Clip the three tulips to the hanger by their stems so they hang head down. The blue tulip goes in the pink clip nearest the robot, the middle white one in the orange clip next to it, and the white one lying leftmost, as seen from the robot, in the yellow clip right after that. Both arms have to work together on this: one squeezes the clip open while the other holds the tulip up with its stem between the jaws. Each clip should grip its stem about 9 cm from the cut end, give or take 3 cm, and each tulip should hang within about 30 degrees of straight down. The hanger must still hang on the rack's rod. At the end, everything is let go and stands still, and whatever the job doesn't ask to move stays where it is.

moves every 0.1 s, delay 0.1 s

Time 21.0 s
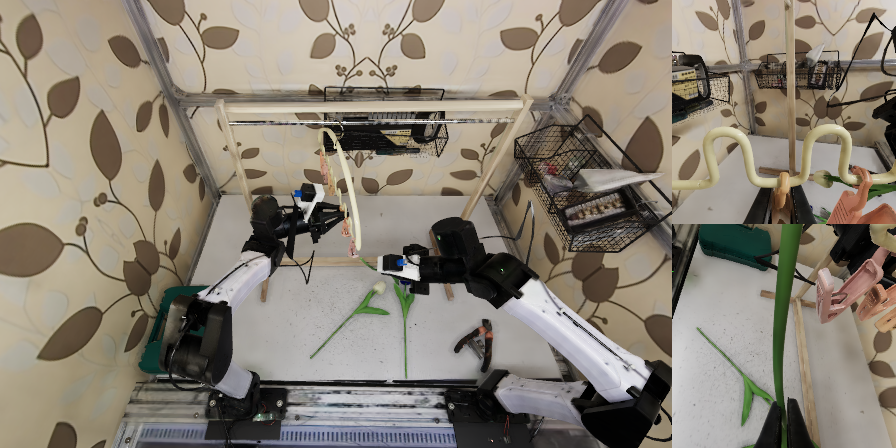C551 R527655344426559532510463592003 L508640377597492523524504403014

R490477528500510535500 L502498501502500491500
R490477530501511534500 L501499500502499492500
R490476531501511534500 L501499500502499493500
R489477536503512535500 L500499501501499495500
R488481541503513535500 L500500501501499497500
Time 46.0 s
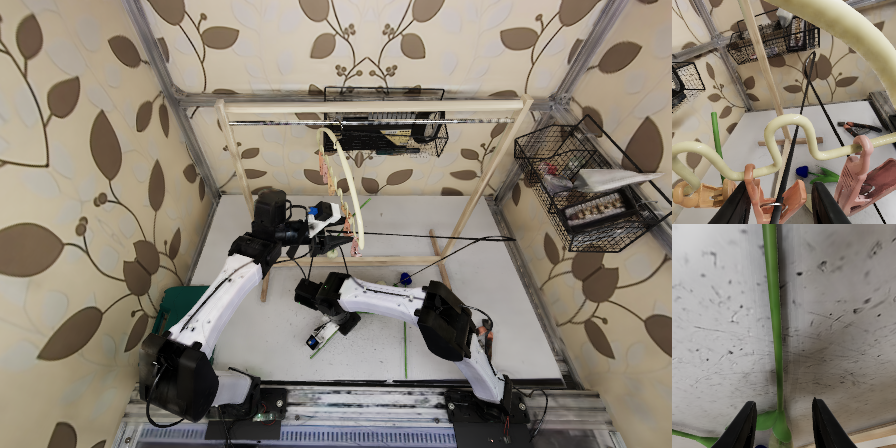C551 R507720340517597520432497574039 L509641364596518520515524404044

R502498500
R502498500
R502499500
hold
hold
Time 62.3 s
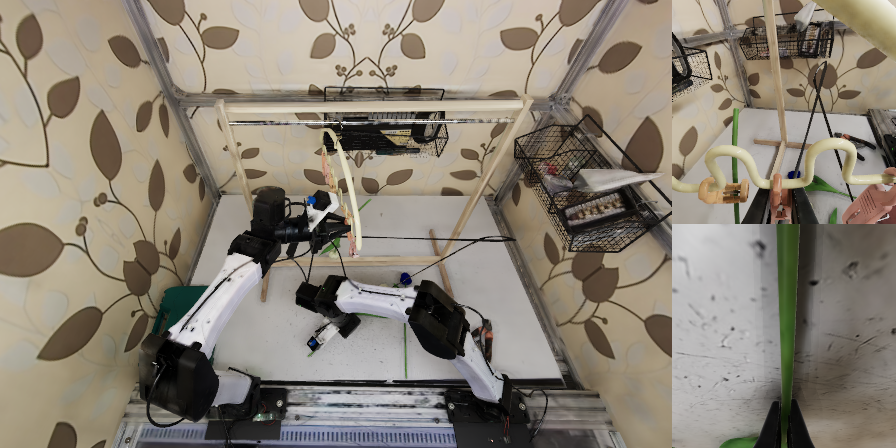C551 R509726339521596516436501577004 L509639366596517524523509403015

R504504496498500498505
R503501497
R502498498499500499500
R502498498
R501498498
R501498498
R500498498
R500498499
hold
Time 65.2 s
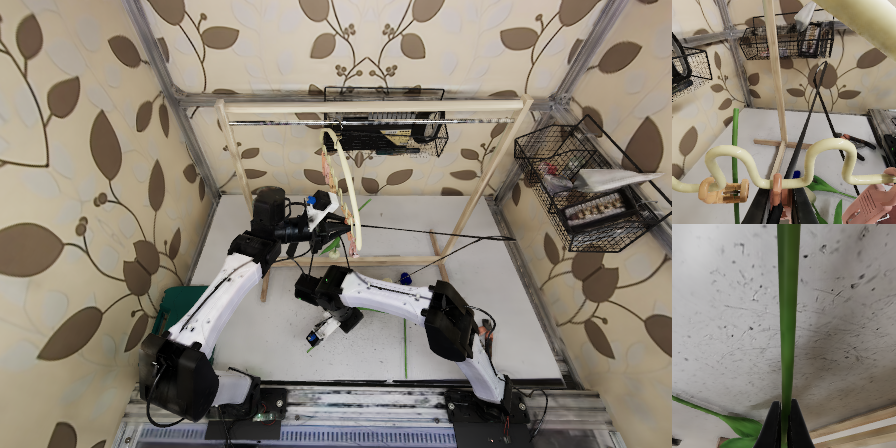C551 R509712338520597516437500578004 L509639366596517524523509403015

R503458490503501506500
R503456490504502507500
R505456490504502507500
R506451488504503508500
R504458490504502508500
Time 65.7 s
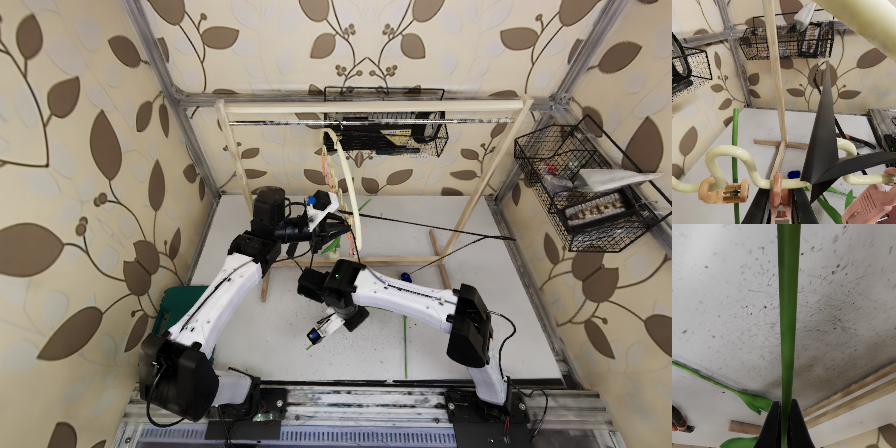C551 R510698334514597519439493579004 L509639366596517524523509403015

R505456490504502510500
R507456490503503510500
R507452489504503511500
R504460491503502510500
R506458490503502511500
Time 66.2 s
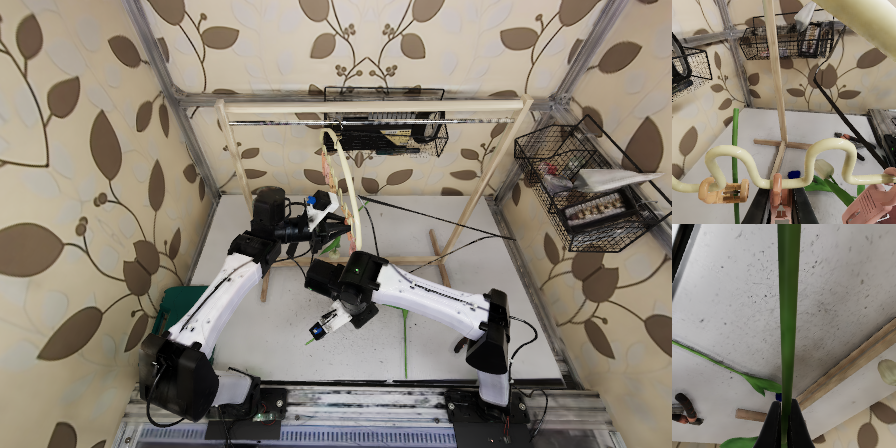C551 R512683332505597523442484580004 L509639366596517524523509403015

R507457490503503512500 L500500500500500498500
R508452490503504514500
R505460491503503513500
R507458492502503515500 L501500499501500496500
R508458492502504517500 L501500499501500494500
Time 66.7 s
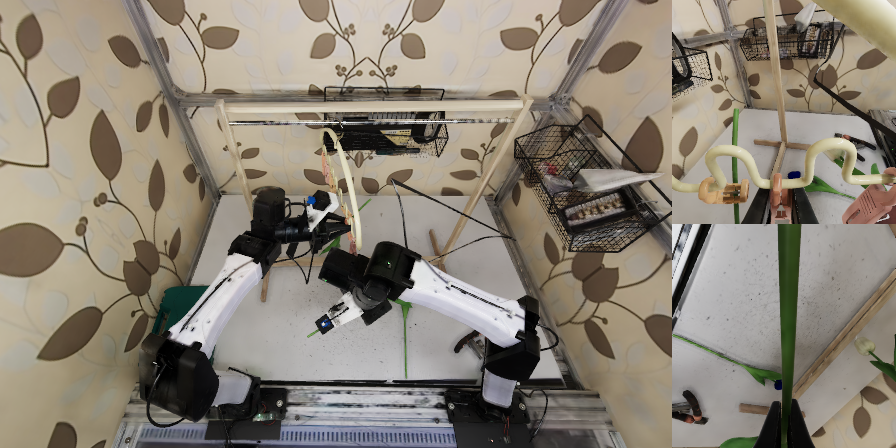C551 R515668329494596527447474581004 L509639366596516524523509403015

R507457493501504518500 L501499499501500494500
R509452496501505523500 L501498498501500493500
R509451498500505526500 L501498497501500491500
R510457503499506529500 L501498497501500490500
R507463507498506531500 L500497497501500489500
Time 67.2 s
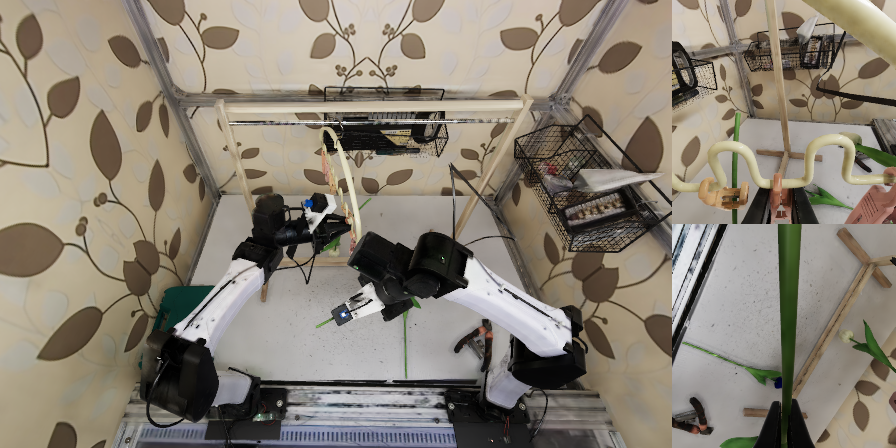C551 R520653327476593528457464583004 L510639367596507525525511404015

R502474510496505531500 L501497497501500490500
R496478513496505531500 L501497497501500489500
R492484516495503532500 L501497498501500489500
R490485518495502533500 L502497499502500489500
R489488521495502535500 L503498500502499489500
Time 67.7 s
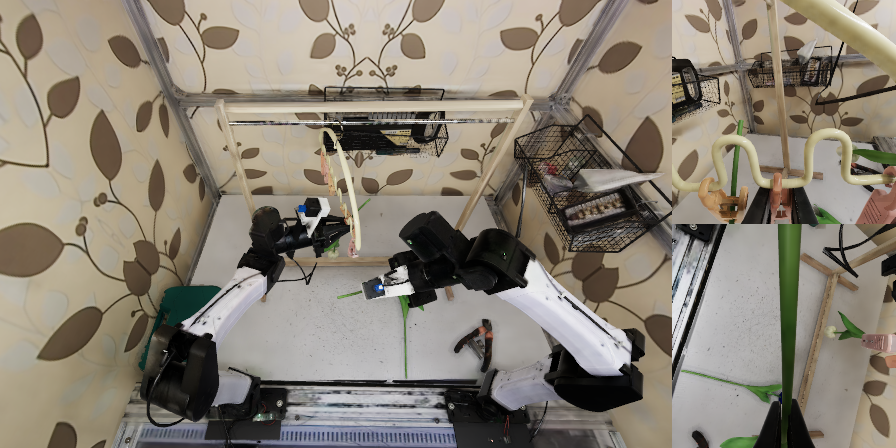C551 R527648331452584525478461589004 L510639367597494525526509404015

R487487523496501536500 L503498500502499489500
R485489524496500536500 L503497500502499490500
R484489526497500536500 L502498501502499490500
R484491528497499536500 L502498501502499492500
R485492529498499536500 L502498500501499493500
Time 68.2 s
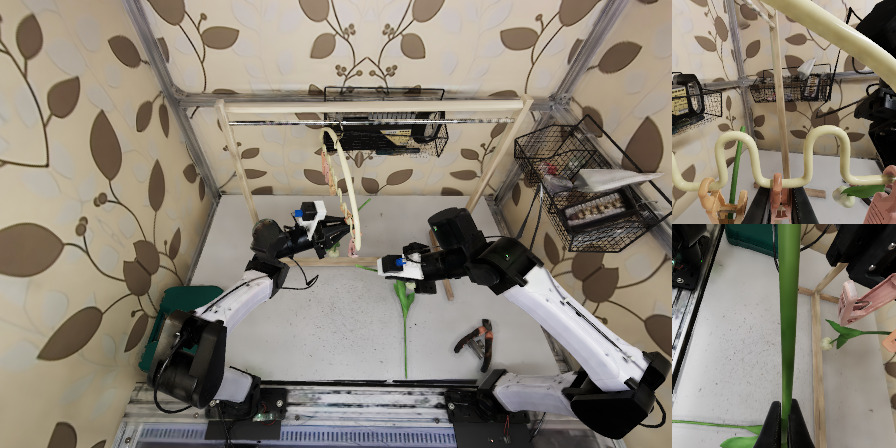C551 R529653340430568521498469595004 L510639367595482525527509404015

R484493533499499536500 L502498499500499495500
R483493536500499536500 L502498499500499496500
R484485527503498529500 L502498499
R485487528502498528500 L502499499
R487491529501498529500 L502499499
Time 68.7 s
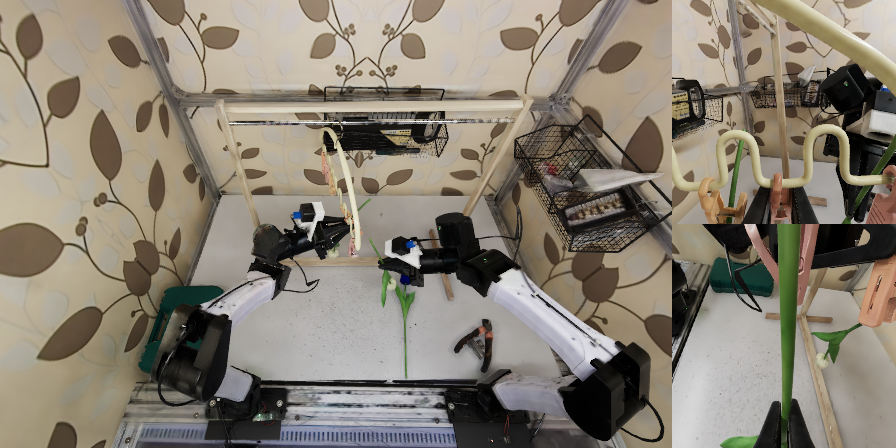C551 R526660352413544520512481597004 L510638367594478525527508404015

R489499533498500530500
R490503535496501531500
R487495534498502531500
R487486531501503530500
R490477523504502526500
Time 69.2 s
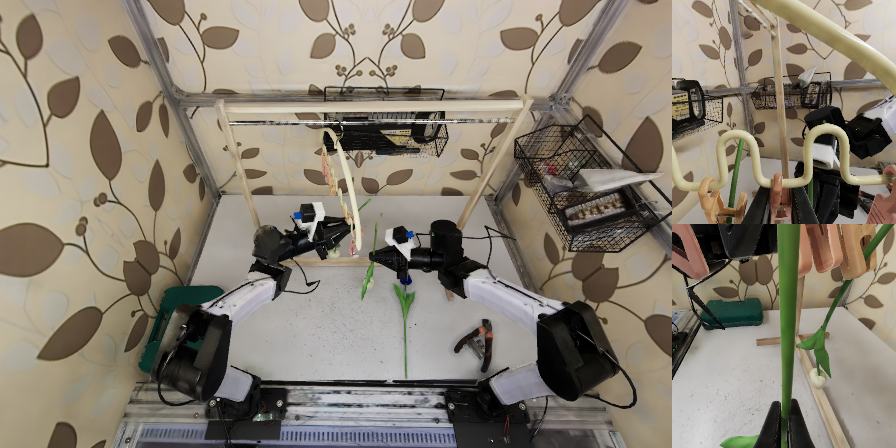C551 R523671365404521520521501598004 L511638367594477525527507404015

R489470516506502523500
R489468511507502521500
R489471508507502518500
R489474503507501514500
R490473500507502511500
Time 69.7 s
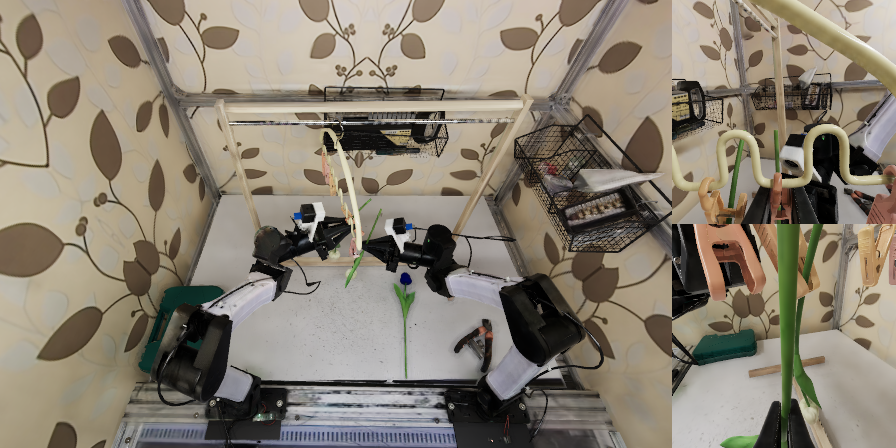C551 R518669372403502523523508597004 L511638366594477525528507404015

R492472499508502509500
R493474500508502508500
R496480500506503505500
R499487499504503503500
R500491498503502502500
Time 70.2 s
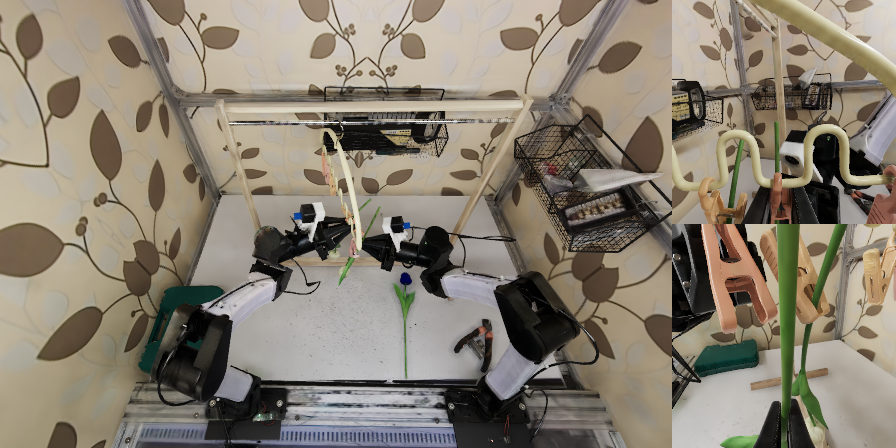C551 R515665372403497522522508597004 L511638366594477525528507404015

R501490498503502503500
R501489498504502503500
R501488498505502503500
R501488498505502503500
R501488498505502503500
R501488498505502503500
R501488498505502503500
R501488498505502503500
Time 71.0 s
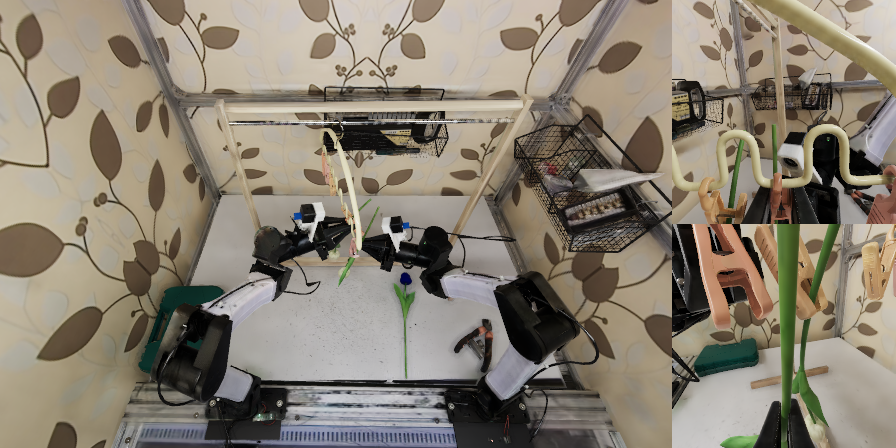C551 R515666372403498523523509597004 L511638367594477525528507404015

R501489497504501503500
R501491497503501502500
R501494497
R501496498
R501497498
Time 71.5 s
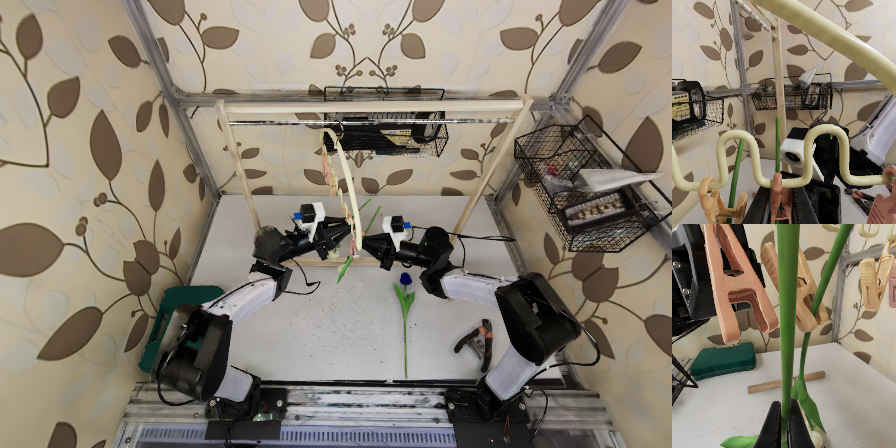C551 R515664372403495524524507597004 L511638367594477526528507404015

R501497498
R501497498
R501497498
R501497498
R501497498
R501497498
R501497498
R501498499
hold
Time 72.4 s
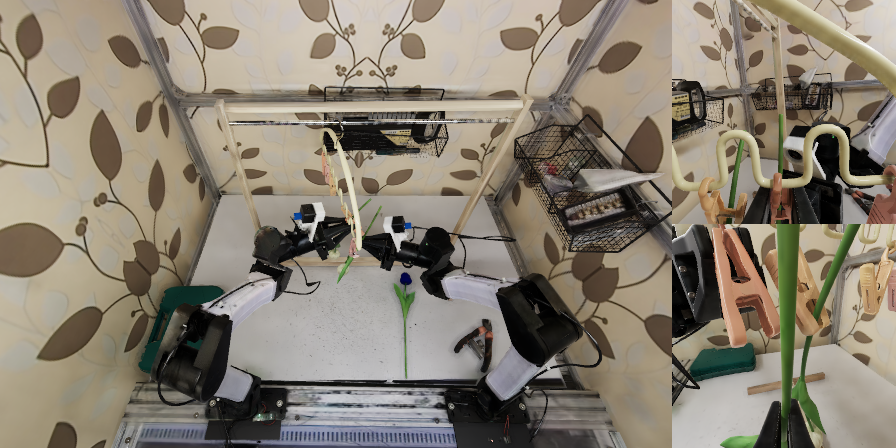C551 R516663371403495524524506597004 L511638367594477526528508404015

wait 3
R496499498
R493497496
R493497496
R493497498501500500500
R493498500
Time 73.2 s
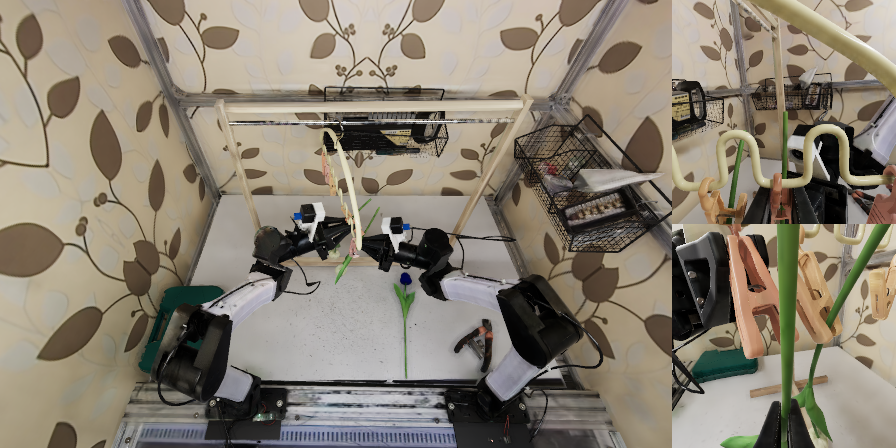C551 R514662370403494524523505597004 L511638367594477526528508404015

R492498500
R491498501
R491498502
R494498503
R496499503
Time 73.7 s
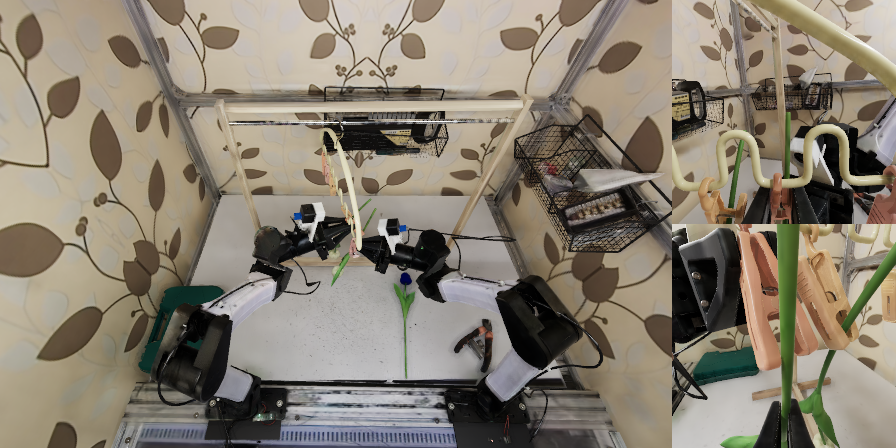C551 R511662369403494524523506597004 L511638367594477526528508404015

R497499503
R498498503
R498498503
R498498503
R498498503
R498498503
R498498503
R498498503
R498500502
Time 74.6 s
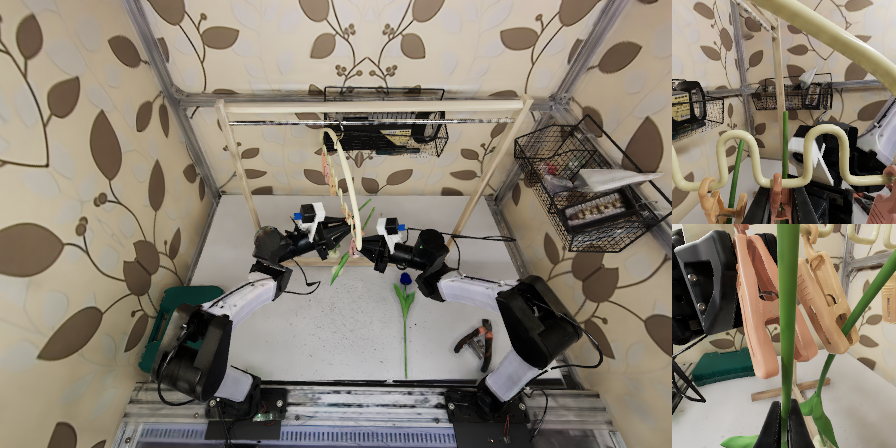C551 R511661369403494524524505597004 L511638367594477526528508404015

R499502501
R499503501
R499503501
R499503501
R499503501
R499503501
R499503501
R500503501
R500503501
R500503501
R500503501
R500503501
R500503501
R500503501
R500502501
hold
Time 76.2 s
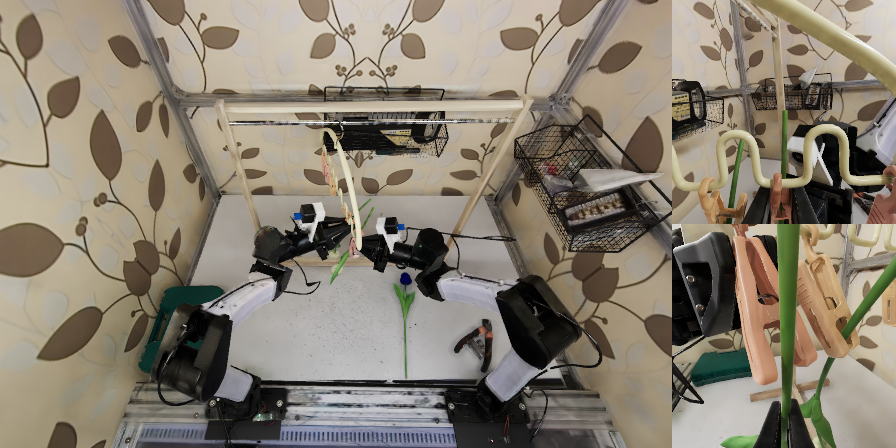C551 R511661369403494524524505597004 L511638367594477526528508404015

hold
hold
R500500500 L500500499500501501514
R500500499 L501500497501502501500
L501499496501502501500
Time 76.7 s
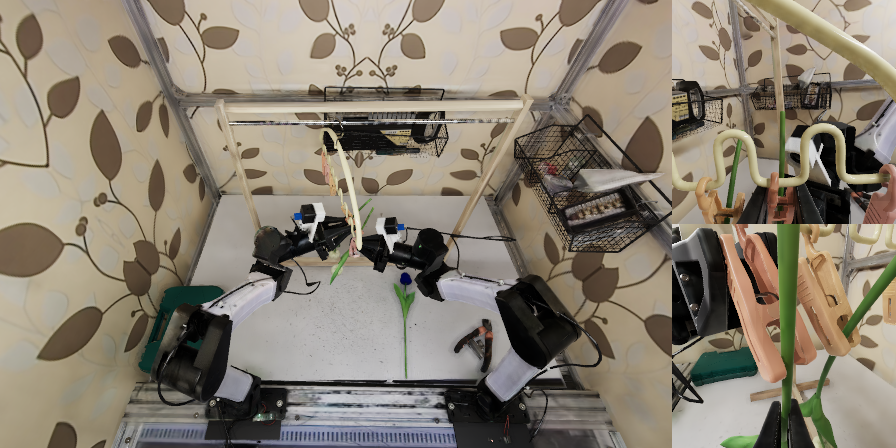C551 R511661370403494525524505597004 L511638366594477524526508404024

R500500497 L499498498502501500495
R500500497 L499498498502501500500
R500500497 L499498497502502500504
R500500497 L500498496502502501509
R500500497 L500498496502502501507
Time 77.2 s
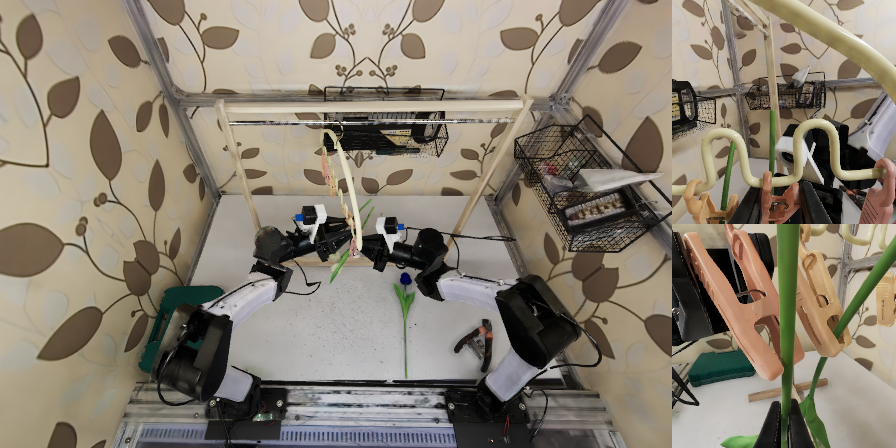C551 R511661370403494525525505597004 L512639365595478521524509403030

R500500497 L499498498
R500500498 L498497499
R500500498 L498497499
R500500498 L499497499
R500501498 L499497499
R500500498 L499497499
L499497499
L498497499
L499497499
L499497499
L499497499
L499497499
L499497499
L499497499
L499497499
L499497499
L499497499
L499497499
L499497499
L499497499
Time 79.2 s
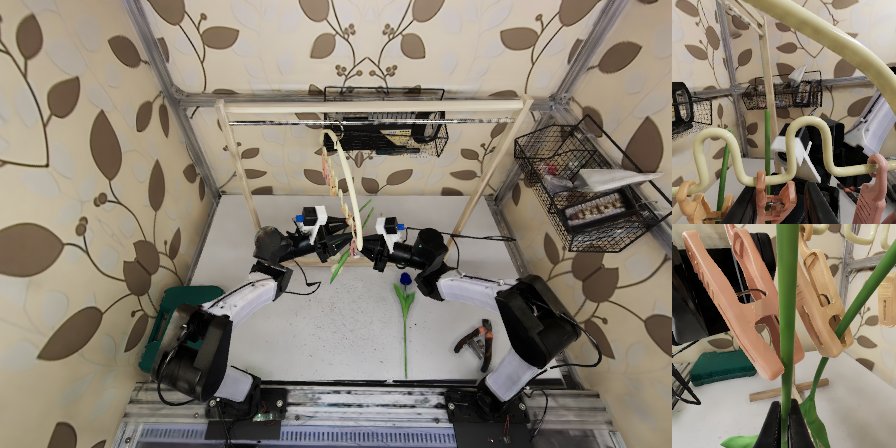C551 R511661369403494524524505597004 L512639364596478520522510403034

L499497500
L500498500
L500498500
L500498500
L500498500
R501500500500500500514 L498498500
R501501500500500500508 L497498500
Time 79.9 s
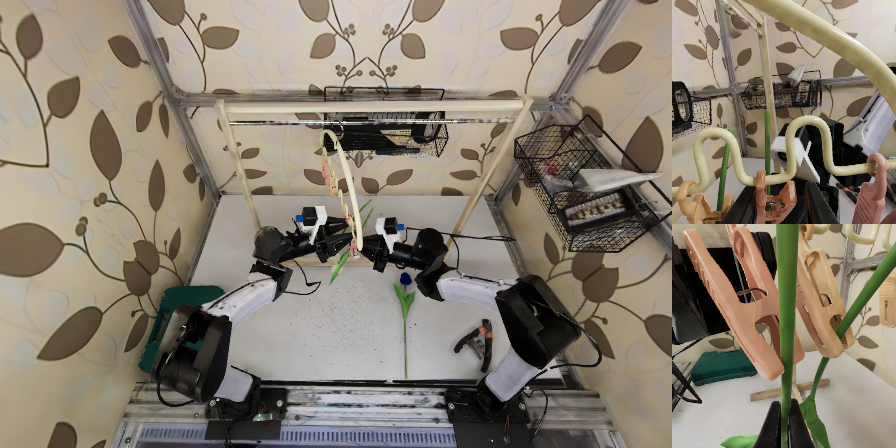C551 R510661369403494524524505597006 L512639364596479519522510403034

R500500500500500500518 L493499499
R501500500500500500511 L490500499
R506501498501500499509 L485502498
R511502496 L482505497
R516505492504498495500 L476508497498500504500
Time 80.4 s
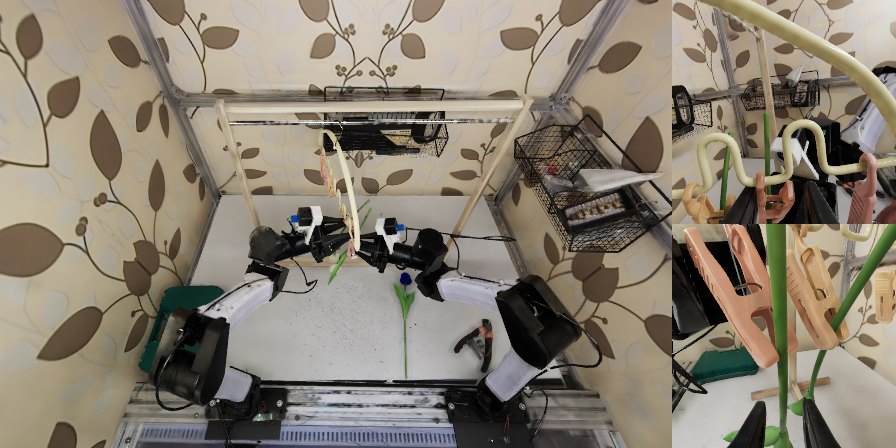C551 R511662369403495524523506597026 L509638363596479518521513403034

R519508491506497492500 L473508497496501510500
R519512489509495487500 L472506493496501515500
R516518486510493484500 L474507489496502518500
R513525483511490480513 L480507483497502519522
R512530482511489478513 L485512480496502519522
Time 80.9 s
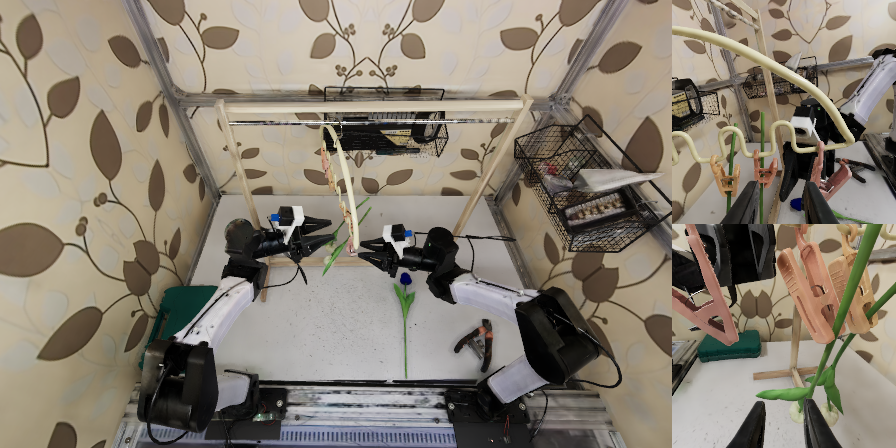C551 R517664364402505520519495598030 L497635360598491519520518404039

R511530482512488477507 L492516476496501518512
R511526483513488477500 L496518475496501517500
R511524483514487477500 L505521477496500516500
R512525482513487477500 L513521480497500514500
R513526482512487477500 L519523491497499511500
